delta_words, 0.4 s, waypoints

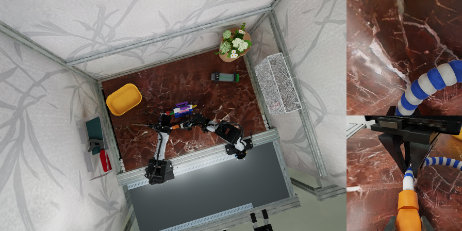R 33 1340 -11, -93 27 -24, -26 -4 96, 26. L -61 1341 -28, -2 100 4, 23 -3 97, 15. Camera 1378, 0 100 5, 100 0 0

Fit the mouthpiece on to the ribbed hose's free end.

R left 10 up 2 near 1 tipleft 1 close 11 L right 1 ccw 1 tipright 1 close 12
